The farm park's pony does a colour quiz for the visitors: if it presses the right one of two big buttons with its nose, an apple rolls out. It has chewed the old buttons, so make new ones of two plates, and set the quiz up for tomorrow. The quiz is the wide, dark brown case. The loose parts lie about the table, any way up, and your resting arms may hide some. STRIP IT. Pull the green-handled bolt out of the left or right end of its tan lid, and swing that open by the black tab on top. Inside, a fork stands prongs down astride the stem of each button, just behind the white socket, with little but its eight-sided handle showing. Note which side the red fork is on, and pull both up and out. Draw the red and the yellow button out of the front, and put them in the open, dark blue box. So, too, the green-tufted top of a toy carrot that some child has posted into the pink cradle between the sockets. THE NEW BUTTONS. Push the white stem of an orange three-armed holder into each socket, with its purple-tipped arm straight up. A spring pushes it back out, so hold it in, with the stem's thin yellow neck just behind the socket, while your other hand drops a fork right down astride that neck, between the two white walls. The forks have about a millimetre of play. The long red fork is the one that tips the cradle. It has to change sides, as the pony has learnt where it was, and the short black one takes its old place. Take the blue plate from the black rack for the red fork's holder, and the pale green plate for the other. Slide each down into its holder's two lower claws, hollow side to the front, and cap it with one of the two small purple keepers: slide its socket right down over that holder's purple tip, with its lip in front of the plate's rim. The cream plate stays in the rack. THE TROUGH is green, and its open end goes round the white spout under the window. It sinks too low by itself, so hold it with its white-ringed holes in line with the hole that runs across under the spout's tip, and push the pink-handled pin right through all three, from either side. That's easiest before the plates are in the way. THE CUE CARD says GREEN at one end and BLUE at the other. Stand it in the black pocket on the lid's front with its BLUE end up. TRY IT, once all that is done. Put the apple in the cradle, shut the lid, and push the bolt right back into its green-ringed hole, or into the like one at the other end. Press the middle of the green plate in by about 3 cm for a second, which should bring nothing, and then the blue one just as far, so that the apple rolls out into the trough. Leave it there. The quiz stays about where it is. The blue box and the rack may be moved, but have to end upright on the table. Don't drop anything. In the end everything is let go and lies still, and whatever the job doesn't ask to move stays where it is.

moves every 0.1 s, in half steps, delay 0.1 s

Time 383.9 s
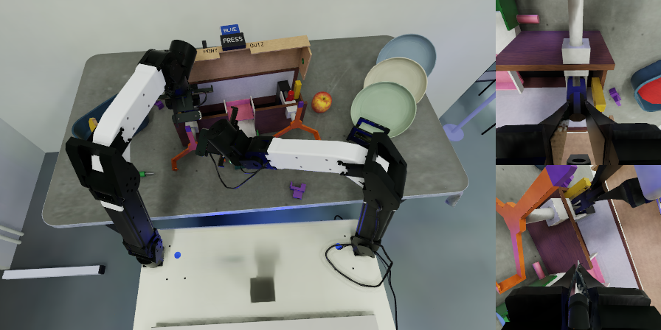C562 R476665368465550579536429561000 L452662389491592539402498482018

R480510467495524539500
R481510465495524539500
R484512468494522541500
R487514467494520541500
R486514472493518542500
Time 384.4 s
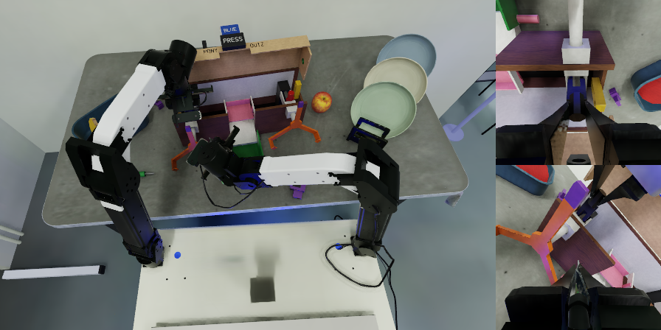C562 R472668359463544582563447557000 L452662389491592539402498482018

R485514473493516542500
R482516481493514542500
R479516484493514542500
R475518493494512544500
R474516498495510539500
